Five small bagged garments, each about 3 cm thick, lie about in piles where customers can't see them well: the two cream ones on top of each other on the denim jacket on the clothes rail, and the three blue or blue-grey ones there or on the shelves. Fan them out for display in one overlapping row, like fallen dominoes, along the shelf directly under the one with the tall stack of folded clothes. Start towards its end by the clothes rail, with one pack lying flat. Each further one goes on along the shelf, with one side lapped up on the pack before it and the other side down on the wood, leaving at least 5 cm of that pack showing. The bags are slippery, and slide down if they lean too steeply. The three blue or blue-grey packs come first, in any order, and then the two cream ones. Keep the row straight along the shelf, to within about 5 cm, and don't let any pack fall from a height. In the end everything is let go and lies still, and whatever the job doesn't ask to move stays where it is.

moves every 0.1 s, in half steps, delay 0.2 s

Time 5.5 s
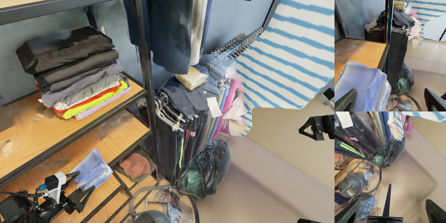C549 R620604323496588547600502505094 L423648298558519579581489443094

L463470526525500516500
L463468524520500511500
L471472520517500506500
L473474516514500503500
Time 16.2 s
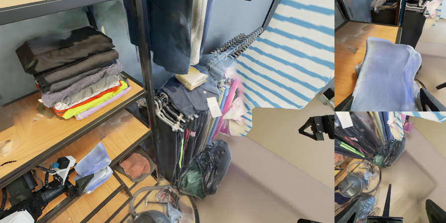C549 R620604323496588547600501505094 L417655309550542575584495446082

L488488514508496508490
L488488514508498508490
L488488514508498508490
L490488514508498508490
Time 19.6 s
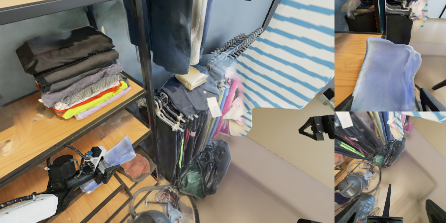C549 R620604323496588547600501505094 L440659323561540569576496435082

L522492579506476501490
L521496581506474501490
L521498573504476499490
L522504571502476500490
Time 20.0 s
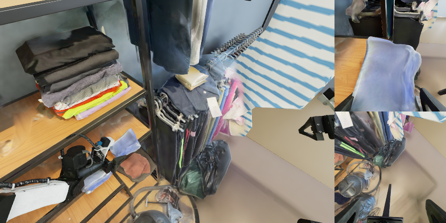C549 R620604323496588547600501505094 L445660334556542571580498439082

L521510573502476500490
L514508559502480500490
L510516552498482500490
L505516547496484501490
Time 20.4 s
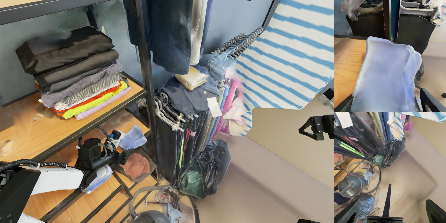C549 R620604323496588547600501505094 L452665343551547572582498443082

L508520545494486501490
L505528532492488500490
L499534520491488502490
L497536514489490502490
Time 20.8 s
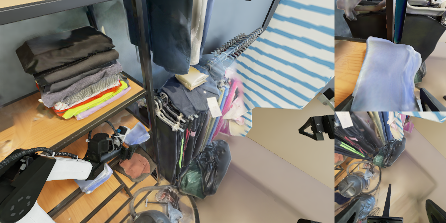C549 R620604323496588547600501505094 L455667350549548573584498445082

L497530512491490502490
L497518512496490499490
L496516507496490499490
L494520507496490499490
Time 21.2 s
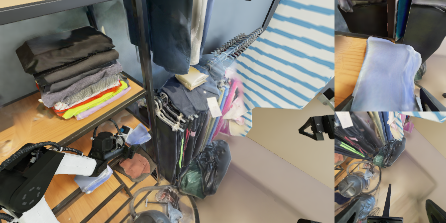C549 R620604323496588547600501505094 L456671352547552571584498446082

L496520507498492500490
L496516507499492498490
L495516505499492498490
L494518501498492500490
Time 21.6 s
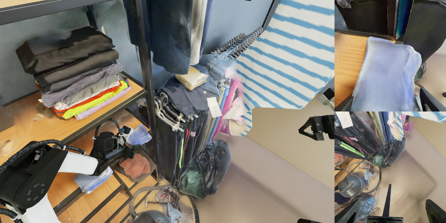C549 R620604323496588547600501505094 L456673353547553570584497446082

L492518500498490500490
L492516500498490500490
L492516498498492500514
L492516498496492499513
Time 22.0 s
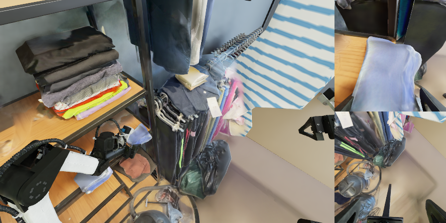C549 R620604323496588547600501505094 L456674353547552571584497446082

L492516498496492499512
L492512498498492500500
L494504499500494500500
L496502499
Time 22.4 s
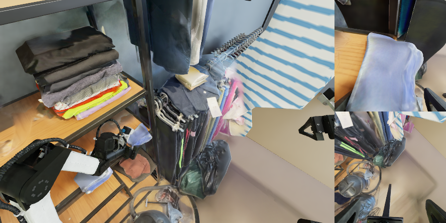C549 R620604323496588547600501505094 L456675353546554571585497447093

L497504497
L497504495
L497506495
L497504495
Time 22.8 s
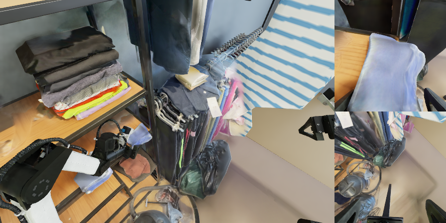C549 R620604323496588547600501505094 L455675354545553572586497449093

L499504496
hold
hold
hold
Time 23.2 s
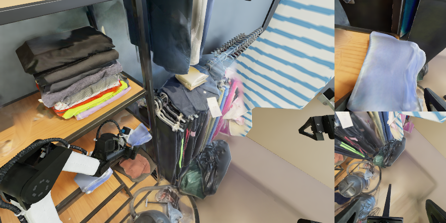C549 R620604323496588547600501505094 L455676353544553572586497449093

hold
L498496500
L498492500502502500500
L494474499506502499500
L493458496511504498500
L492430492515500499500
L494402490520496501500
L493394480521486505493
L488410464516476510493
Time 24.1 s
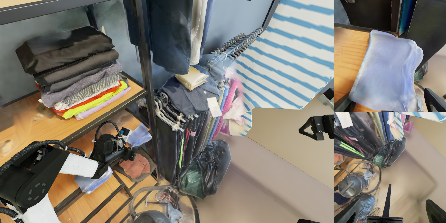C549 R620604323496588547600501505094 L454672351544552573586497450093

L483438444508466516488
L470454437504456519492
L454470435497452522485
L443480437494450525489
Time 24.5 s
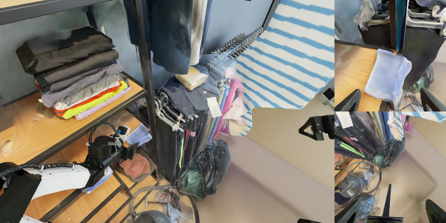C549 R620604323496588547600501505094 L456658345537544582590506457082

L435498437486452532479
L432514432478456538485
L425518428475460545477
L421510425476464550484
